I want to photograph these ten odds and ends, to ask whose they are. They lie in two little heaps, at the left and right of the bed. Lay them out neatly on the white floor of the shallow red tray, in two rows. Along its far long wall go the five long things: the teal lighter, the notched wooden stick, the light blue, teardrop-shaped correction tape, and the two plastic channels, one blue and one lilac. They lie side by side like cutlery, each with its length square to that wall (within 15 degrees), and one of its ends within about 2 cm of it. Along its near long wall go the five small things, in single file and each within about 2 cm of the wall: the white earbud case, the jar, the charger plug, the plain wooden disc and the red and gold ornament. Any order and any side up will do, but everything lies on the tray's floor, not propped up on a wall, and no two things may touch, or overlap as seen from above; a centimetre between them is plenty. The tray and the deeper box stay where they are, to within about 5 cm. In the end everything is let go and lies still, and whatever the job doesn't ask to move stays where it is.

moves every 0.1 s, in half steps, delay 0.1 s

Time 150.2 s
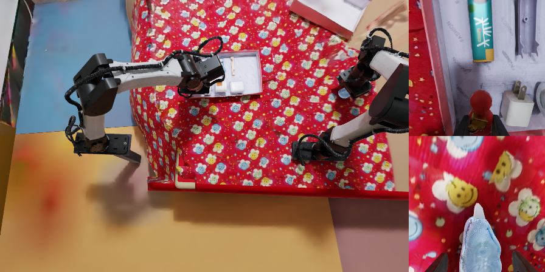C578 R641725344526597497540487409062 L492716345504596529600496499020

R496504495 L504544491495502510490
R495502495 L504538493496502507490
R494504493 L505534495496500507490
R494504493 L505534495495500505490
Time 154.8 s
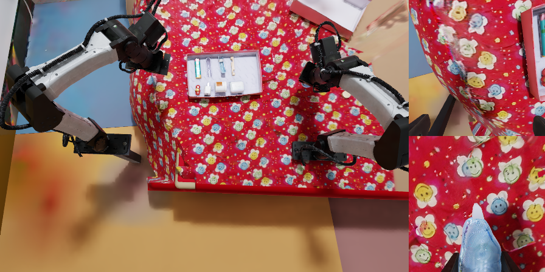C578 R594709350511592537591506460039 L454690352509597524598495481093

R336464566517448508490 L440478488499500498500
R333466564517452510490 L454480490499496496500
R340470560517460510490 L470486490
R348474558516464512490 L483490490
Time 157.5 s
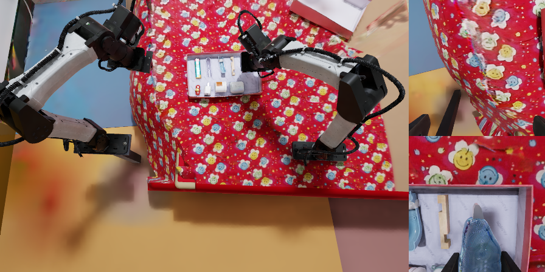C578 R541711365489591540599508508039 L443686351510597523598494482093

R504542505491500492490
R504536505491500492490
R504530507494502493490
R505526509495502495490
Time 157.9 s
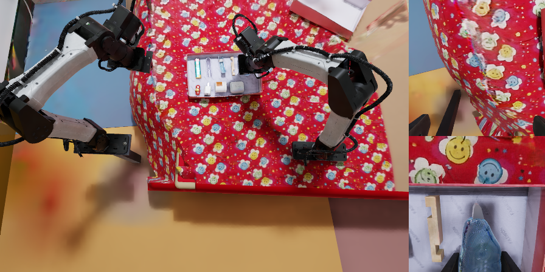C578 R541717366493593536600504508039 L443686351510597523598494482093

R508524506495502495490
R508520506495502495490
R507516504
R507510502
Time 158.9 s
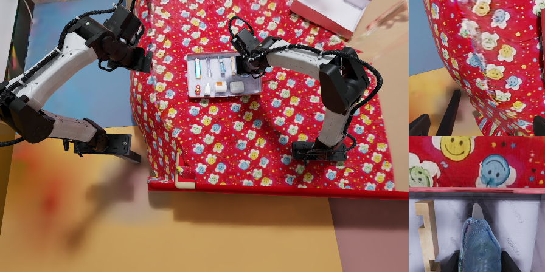C578 R540722367496594534600502508039 L443686351510597523598494482093

R508502500
R506502500
R506502500
R504502499
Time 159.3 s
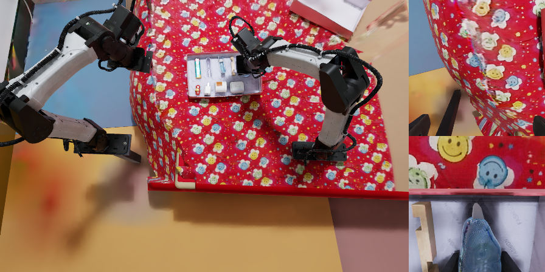C578 R540722367496594533600502508039 L443686351510597523598494483093

R503502497
R501502498
R501502498
R501502498
R501502498
R503502497
hold
hold
R501502498
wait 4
R501500498500500500514
R501500498500500500512
R501500498500500500511
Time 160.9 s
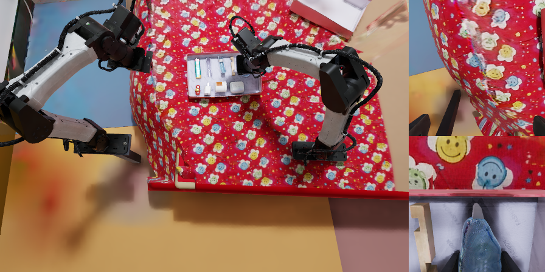C578 R540722367496594533600502508045 L444686351510597523598494482093

hold
hold
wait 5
R501488498502500501500
R501476498505500503500
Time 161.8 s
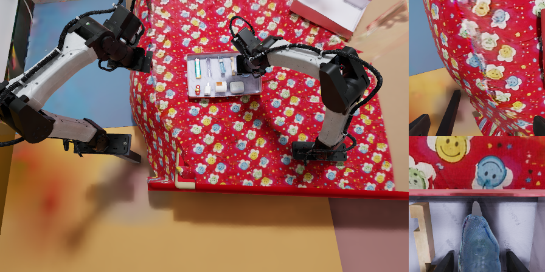C578 R540722367496594533600502508050 L444686351510597523598494482093

R499452498509500508500
R498426501514500513500
R504390501522496519500
R512368499527494521500
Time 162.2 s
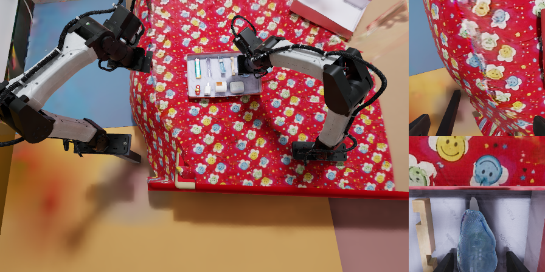C578 R541718367494593535600503508050 L444686351510597523598494483093

R559384487523488514500
R603408481518486505500
R642454474510484493500
R652484471506480486500
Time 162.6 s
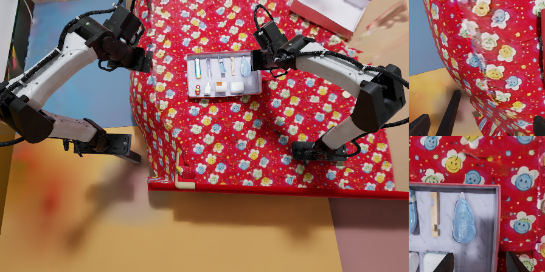C578 R552703364487589544599509512050 L444686351510597523598494483093

R650502465503474482500
R647508462503472480500
R646504465503472482500
R642502466505474482500
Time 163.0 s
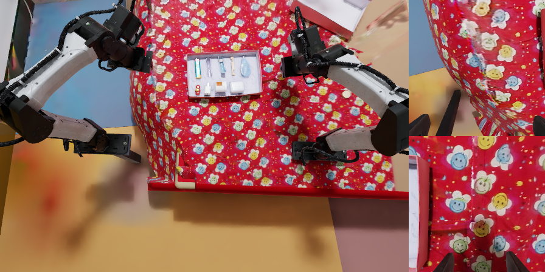C578 R580705358493590543599500517050 L444686351510597523598494483093

R642504466505478482500
R641508464503482482500
R640508464501488483500
R638508467499492484500
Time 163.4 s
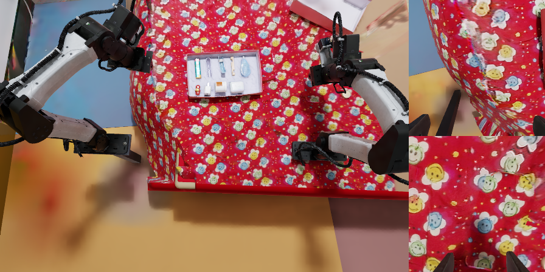C578 R606707352501591543598491517050 L444686351510597523598494483093

R624512469495496489500
R615516471491500492500
R593526477485500500500
R580536483481500505500
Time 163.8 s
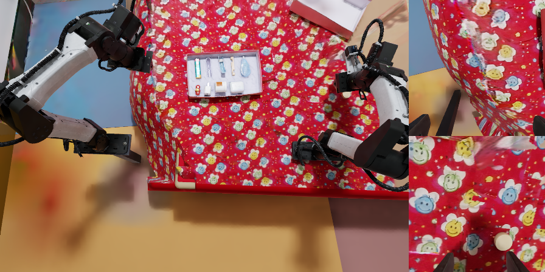C578 R627709347509592539598486511050 L444686351510597523598494483093

R563534494484502509500
R555522505490504509500
R541510513496504507500
R534506515498506507500
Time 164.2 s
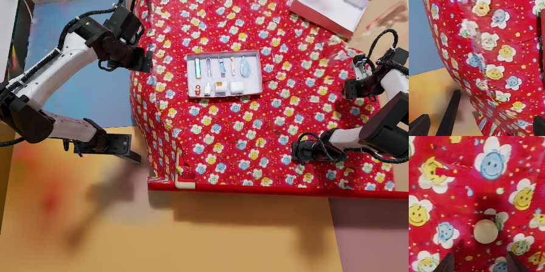C578 R639719341506597523599493507050 L444686351510597523598494483093

R521496521
R515488523506500500500
R511482524508498500500
R510482522510498499500
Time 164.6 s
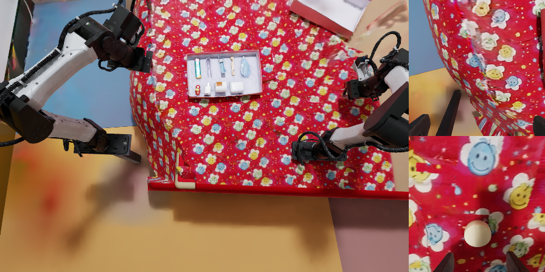C578 R642721341504598520600495505050 L444686351510597523598494483093

R510482522510500499500
R510482522508500500500
R508484521508500500500
R506490513
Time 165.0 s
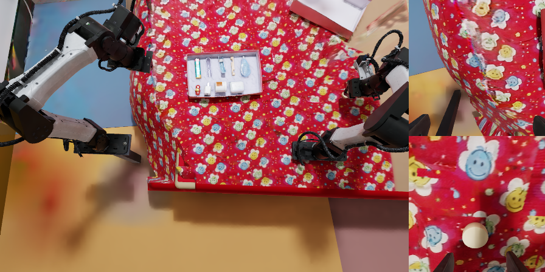C578 R642720342504597522600495505050 L444686351510597523598494483093

hold
hold
hold
hold
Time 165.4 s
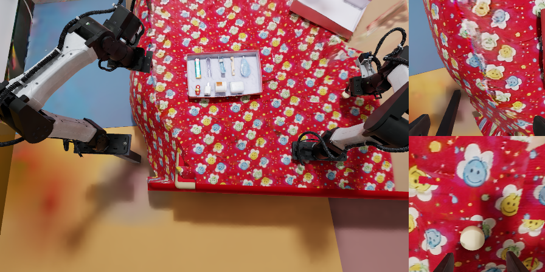C578 R643719343504597524600495505050 L444686351510597523598494483093

R495514497495500504508
R490524495491502507508
R488530495488502508505
R489530497488502508500
R492526500490502507500
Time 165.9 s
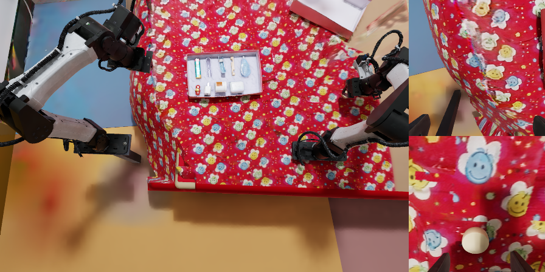C578 R642723342500598519600498505058 L444686351510597523598494483093

R495522504491502505500
R498516507495502504500
R498514507495502504500
R498512507
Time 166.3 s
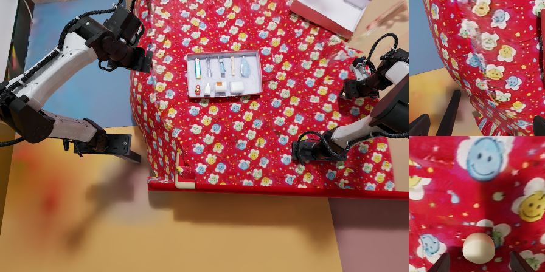C578 R642727342497599514600503505058 L444686351510597523598494483093

R498510507496502501500
R498504507
R498502509
R498500509
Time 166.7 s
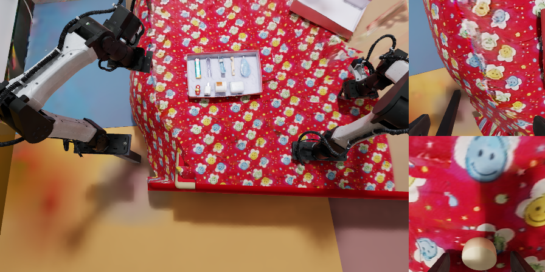C578 R642728341495599511600504505058 L444686351510597523598494483093

R498500507
R498500507
R498498507
R498498507
R499500504
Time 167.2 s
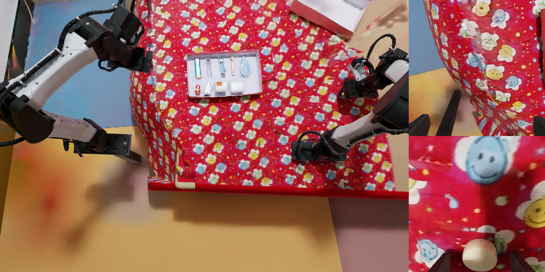C578 R641728342495599512600504505058 L444686351510597523598494483093

hold
hold
hold
R502500499499500498460
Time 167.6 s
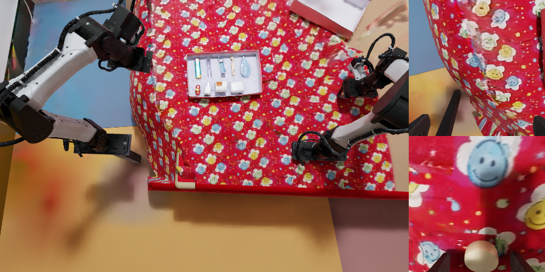C578 R641728342495599512600504504058 L444686351510597523598494483093

R502500499499500498460
R502500499500500500460
R501500498500500500473
R501500498500500500473
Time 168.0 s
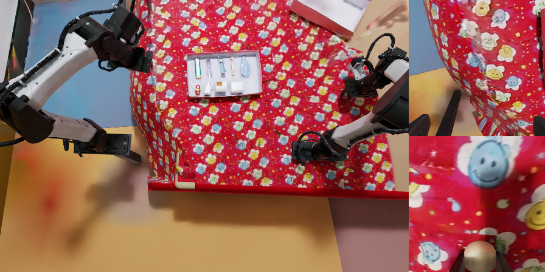C578 R641728342495599512600504504028 L444686351510597523598494483093

R501500498500500500473
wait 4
R500488500503500497490
R500476500509500493490
R501454502517500487490
R502434499526500482490
R482418497534498480490
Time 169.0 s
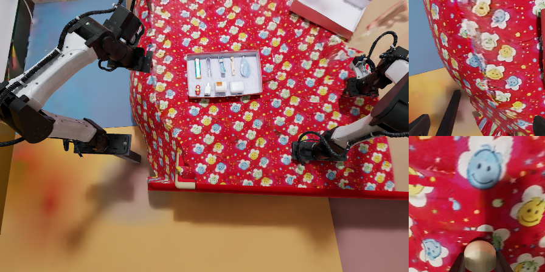C578 R642724343499599517600501504028 L444686351510597523598494483093

R462412496538496479490
R413430500534492488490
R372448503529490498490
R344480501515494515490
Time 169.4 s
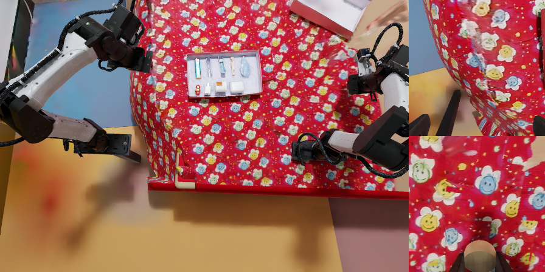C578 R634710345508592538599488509028 L444686351510597523598494483093

R338498494503500524490
R341508489492510529490
R344510486484518532490
R349506489477526529490
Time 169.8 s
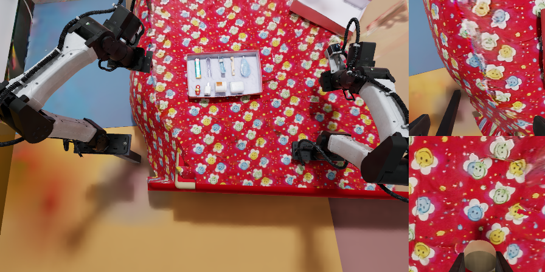C578 R606707348494590543598497520028 L444686351510597523598494483093

R353500496474532524490
R355488508476536519490
R355484510482538516490
R369490506482536511490
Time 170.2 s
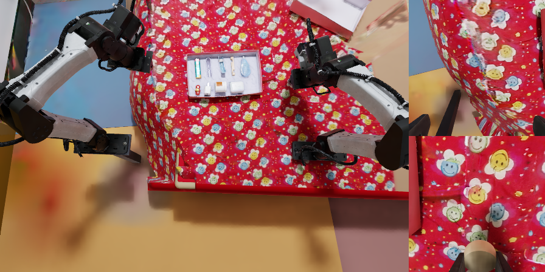C578 R579708347485594531598511515028 L444686351510597523598494483093

R381496505483534507490
R399504504486530502490
R412510504487524499490
R432518501488516495490
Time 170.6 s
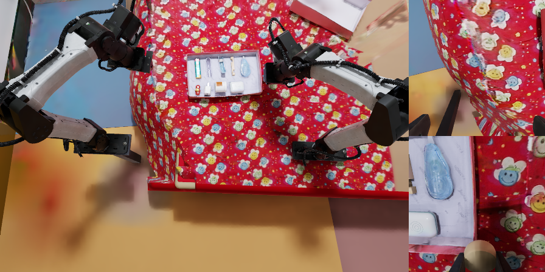C578 R556708349483595525599516505028 L444686351510597523598494483093

R446522501490510493490
R462522498493504491490
R474520497495502491490
R489510497498502492490
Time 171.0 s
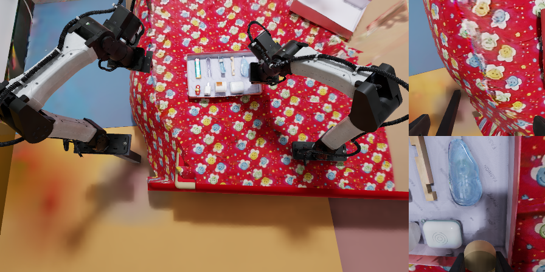C578 R546712350485597521599515502028 L444686351510597523598494483093

R498502499498502494490
R504498499500502494490
R506498498500502494490
R505498496498502494490
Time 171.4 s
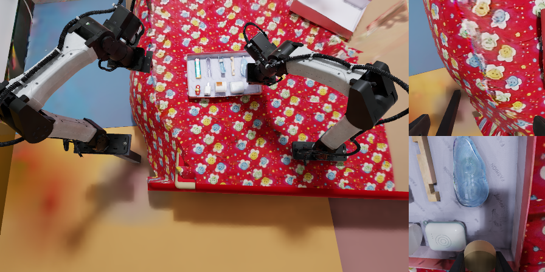C578 R545713350485597520599515502028 L444686351510597523598494483093

R505500496498502494490
R505500496
R505502496
R505502496
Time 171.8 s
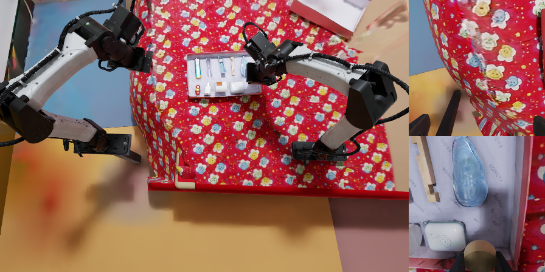C578 R545712350487597520599513501028 L444686351510597523598494483093

hold
hold
hold
hold
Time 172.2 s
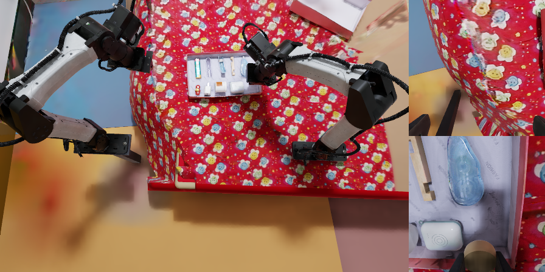C578 R545713350488597520599512501028 L444686351510597523598494483093

R499514496497498497490
R498526492494494493490
R499536488491494492490
R501538487491494490490
R501534489493494491490
R502532491493494491490
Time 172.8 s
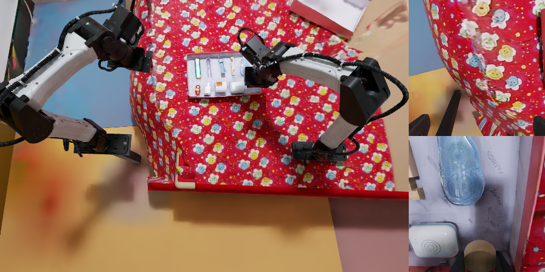C578 R545718348492598516600508502028 L444686351510597523598494483093

R502526493494496493490
R503524495495496495490
R501518496497496497490
R499514496497496497490
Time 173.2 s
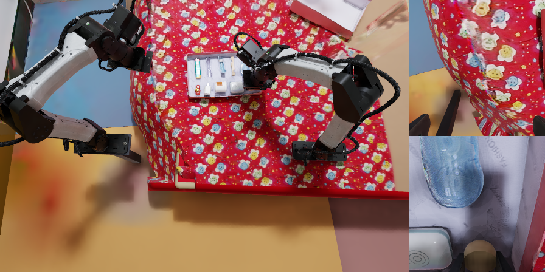C578 R546722347496599512600504502028 L444686351510597523598494483093

R499510498
R500506500
hold
hold
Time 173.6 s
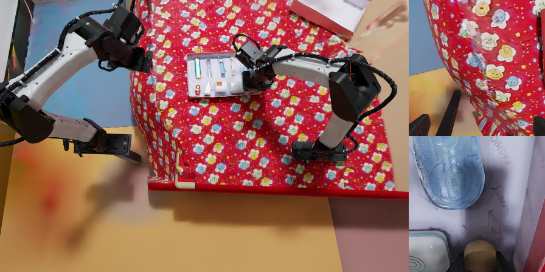C578 R545723347497599511600503503028 L444686351510597523598494483093

hold
R500502500500496500514
R500502500500496500511
R500502500500498500509
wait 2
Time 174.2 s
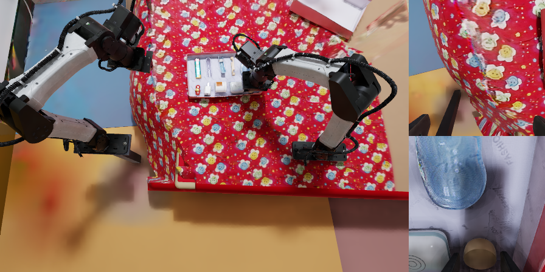C578 R545723347497599511600503504039 L444686351510597523598494483093

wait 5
R500490500503500503500
R500480500504500505500
R500462500509500510500
R501444502512500513500
R506416500518500520500
R512400499521500523500
R541388499523494521540
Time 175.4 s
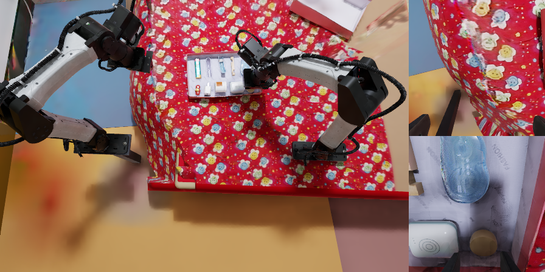C578 R545716347491598517600508505039 L444686351510597523598494483093

R565382500519490515540
R606396501512486505537
R630410498505484496517
R638426490497482490509
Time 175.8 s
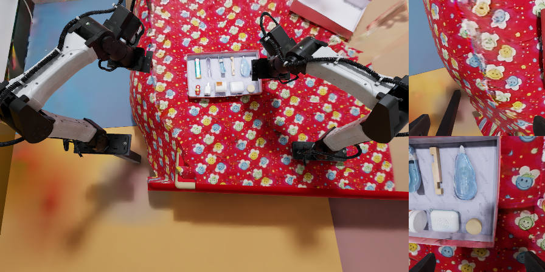C578 R554699350483594529598515509089 L444686351510597523598494483093

R635430484495480491500
R618430485496484495500
R606428486499486498500
R589432485502492501500
